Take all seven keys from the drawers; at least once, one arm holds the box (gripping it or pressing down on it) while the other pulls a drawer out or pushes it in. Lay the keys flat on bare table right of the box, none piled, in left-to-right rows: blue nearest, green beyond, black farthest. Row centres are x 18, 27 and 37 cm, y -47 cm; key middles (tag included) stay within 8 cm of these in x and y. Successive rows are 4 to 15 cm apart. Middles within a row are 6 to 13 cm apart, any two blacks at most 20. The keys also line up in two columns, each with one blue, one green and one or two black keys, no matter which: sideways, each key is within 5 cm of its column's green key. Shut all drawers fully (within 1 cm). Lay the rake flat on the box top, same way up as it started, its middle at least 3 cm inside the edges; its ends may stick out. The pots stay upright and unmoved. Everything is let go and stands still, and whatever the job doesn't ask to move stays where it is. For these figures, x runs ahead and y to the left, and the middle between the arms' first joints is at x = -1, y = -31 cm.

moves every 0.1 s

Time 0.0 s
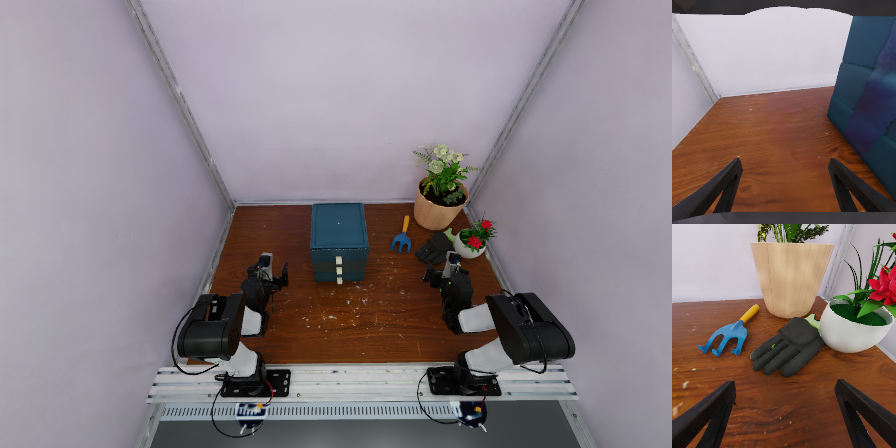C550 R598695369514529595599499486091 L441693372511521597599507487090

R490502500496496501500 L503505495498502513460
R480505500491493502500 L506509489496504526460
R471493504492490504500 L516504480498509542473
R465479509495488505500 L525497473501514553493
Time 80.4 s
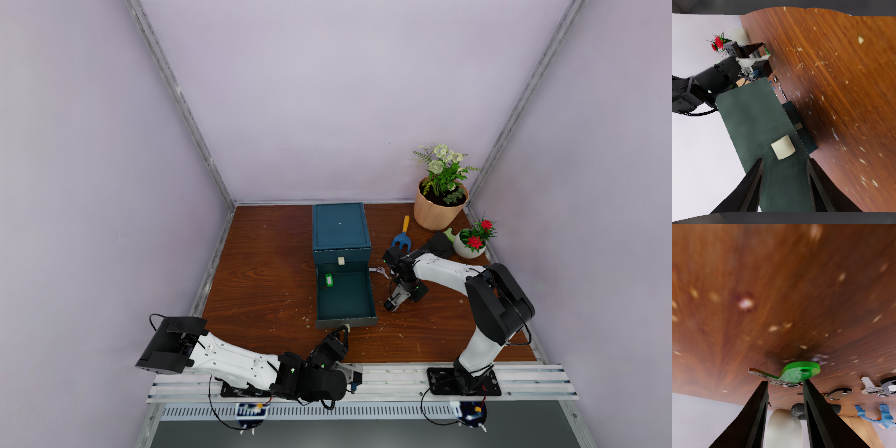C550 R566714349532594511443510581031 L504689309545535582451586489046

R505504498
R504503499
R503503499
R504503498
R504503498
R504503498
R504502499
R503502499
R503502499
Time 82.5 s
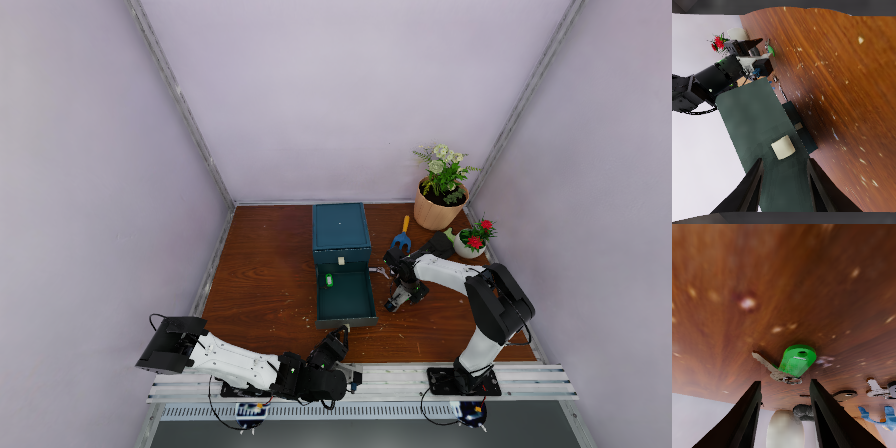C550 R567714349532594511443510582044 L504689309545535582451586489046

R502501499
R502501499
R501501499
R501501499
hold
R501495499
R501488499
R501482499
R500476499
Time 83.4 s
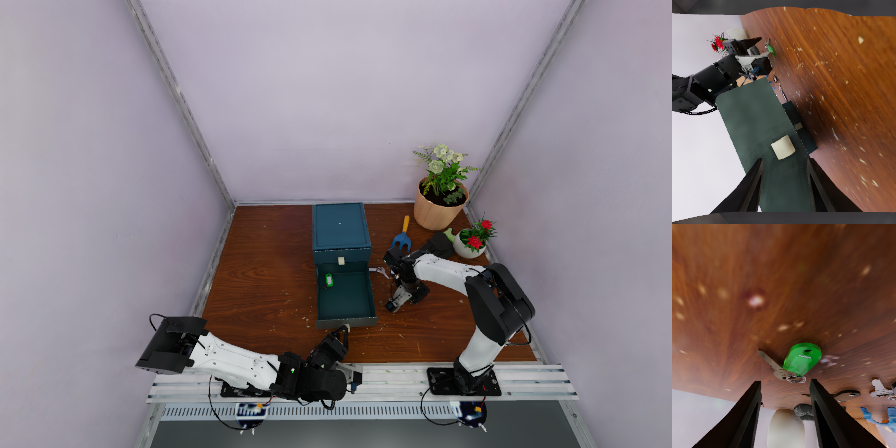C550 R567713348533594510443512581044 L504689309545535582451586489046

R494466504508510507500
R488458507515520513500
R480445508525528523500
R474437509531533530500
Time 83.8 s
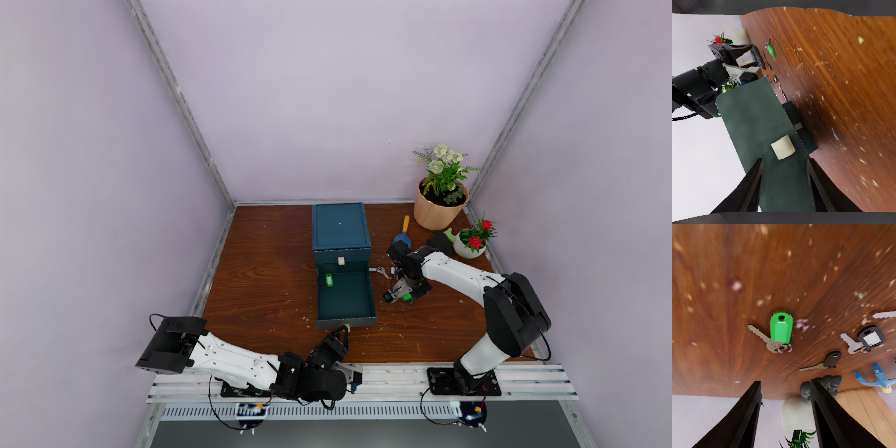C550 R566704350528594517455497589044 L504689309545535582451586489046

R467436508532535535500
R461441508531535538500
R452448507527537543495
R446450508525538547495
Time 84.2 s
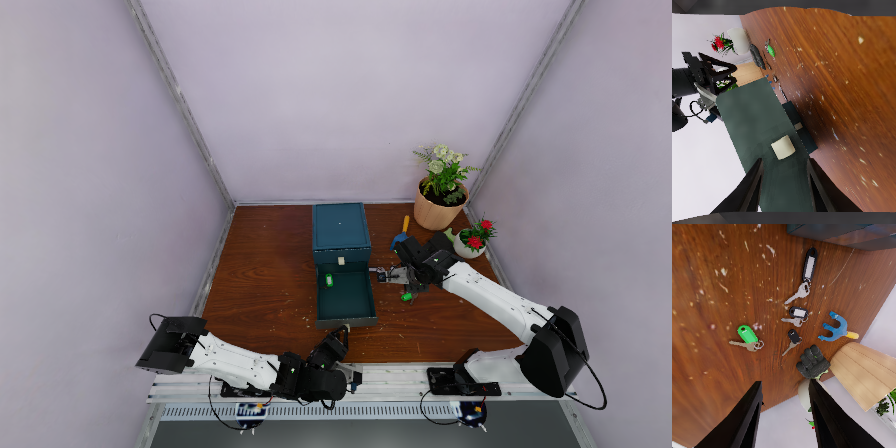C550 R557683352506590544499456590041 L504689309545535582451586489046

R440450508522539552495
R436450508520539555500
R434454508515538556500
R432456509513537556500
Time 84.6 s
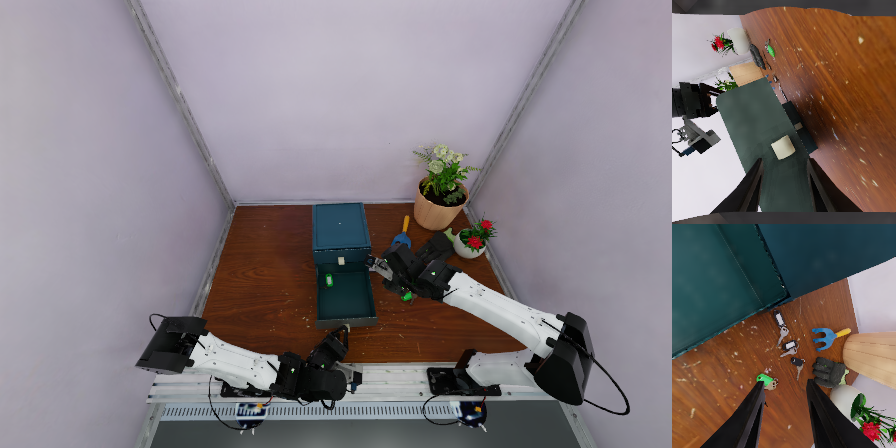C550 R540674352486580558548454574038 L504689309545535582451586489046

R428465510509535555500
R423474511507534554500
R422488510506530548500
R423496508506527543500
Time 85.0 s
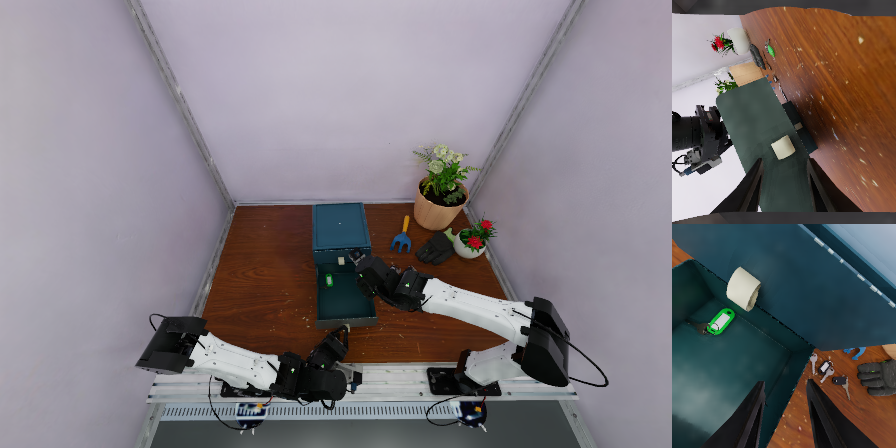C550 R521677351476571566580477555038 L504689309545535582451586489046

R429501508507523536500
R433503508508520532500
R442503507508515526500
R448503506508511522500
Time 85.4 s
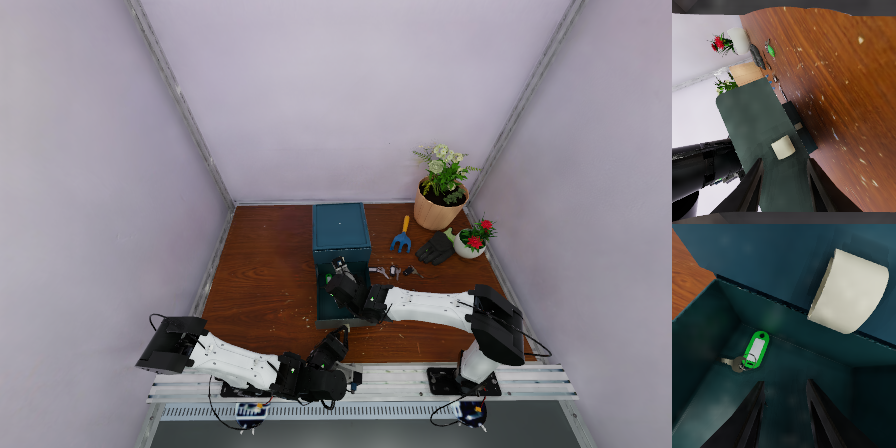C550 R504689350476566571591490540038 L504689309545535582451586489046

R462500508507508516500
R472498511506506512500
R480489510506504511500
R484487507505502509500
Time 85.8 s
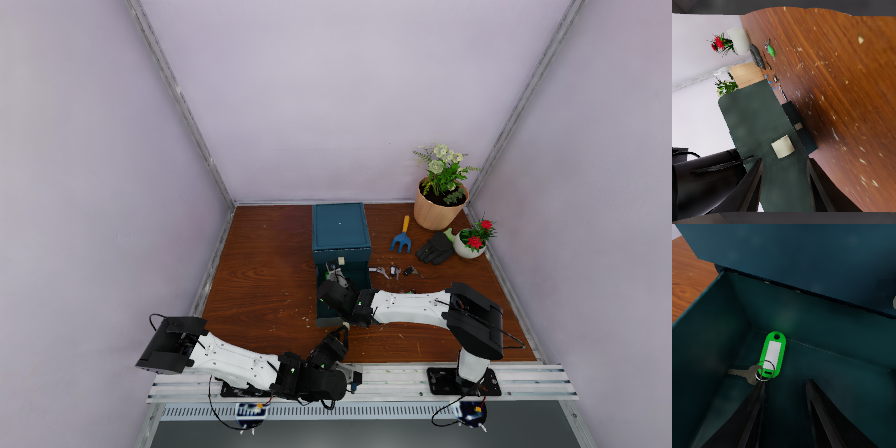C550 R500693351477563574593493535038 L504689309545535582451586489046

R486487505504500508500
R486487504503500507500
R486488504503500507500
R486487503503500507500
R486487504503500507500
R486487503503500507500
R486487503503500507500
R486487503503500507500
R486487504503500507500
R486487504503500507500
R487487504503500507500
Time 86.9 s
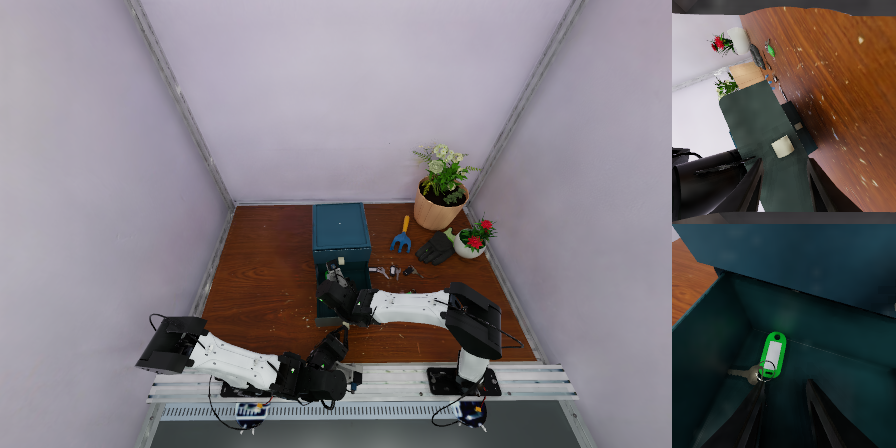C550 R499693351477563574594493535038 L504689309545535582451586489046

R487488503503500508500
R487487503503500508500
R487488503503500507500
R487488503503500507500
R487488503503500507500
R487488503503499507500
R487488503503499507500
R488488502503499507500
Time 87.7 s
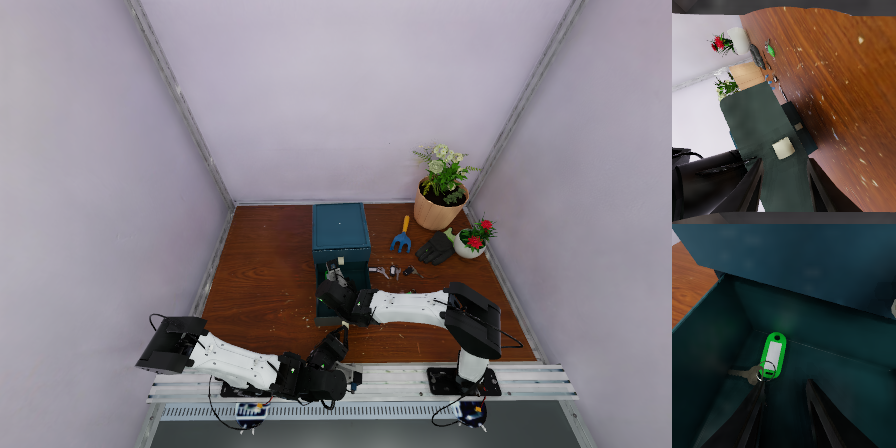C550 R499692352477562575594494534038 L504689309545535582451586489046

R488488502502499507500
R489489501502499506500
R489489501502499506500
R489489501502499506500
R489489501502499506500
R489489501502499506500
R489489501502499506500
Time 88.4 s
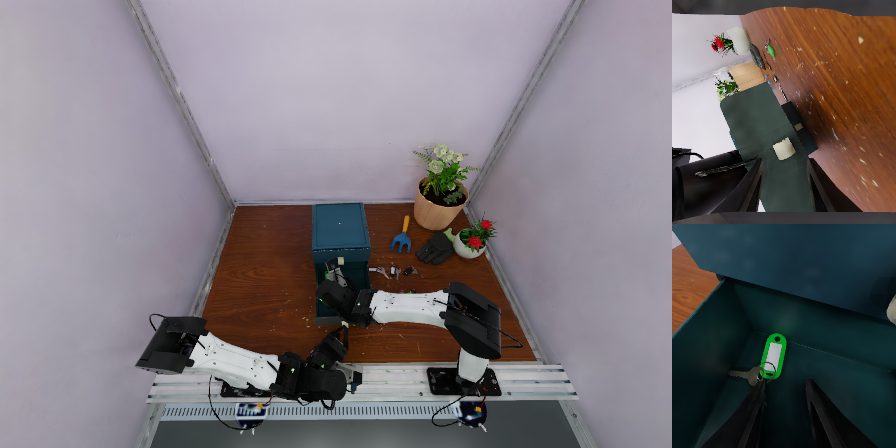C550 R499692352476561575594495534037 L504689309545535582451586489046

R490489501502499506500
R491491500501499505500
R495496499
R501501498
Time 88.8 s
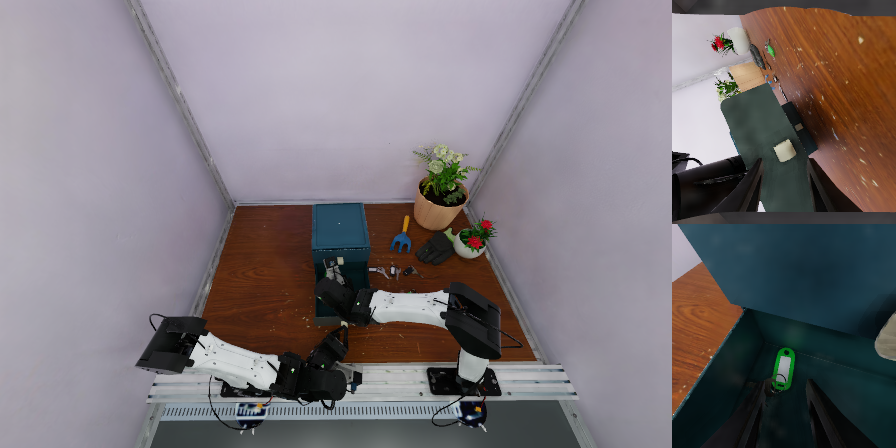C550 R495689353472558577594500534037 L504689309545535582451586489046

R503504497
R504505497499500497500
R504505497499500497500
R504500497499500497500 L501500504
R504496498499500497500 L502500509
R502496498499501496500 L503500512
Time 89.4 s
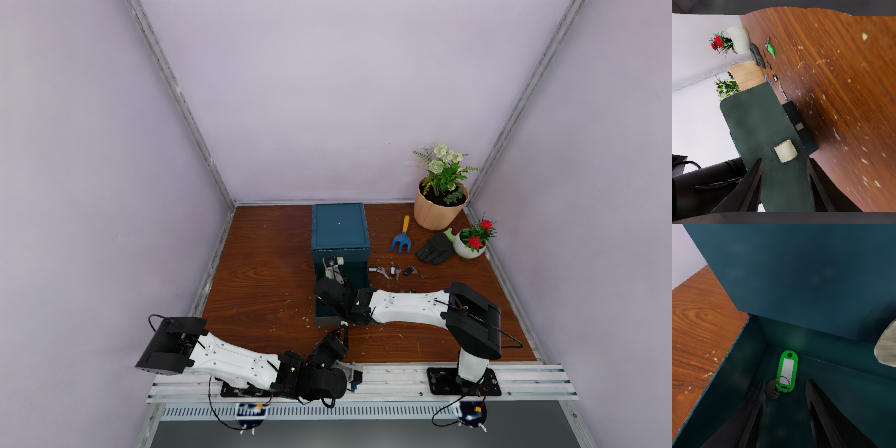C550 R494687353470557577594502535037 L504689311544535583451586489046

R501499498498503496500 L504501514
R503504497498503495500 L505500508
R508510497498502493500 L506499503500503499500
R513513497498502492500 L505499500500502498494
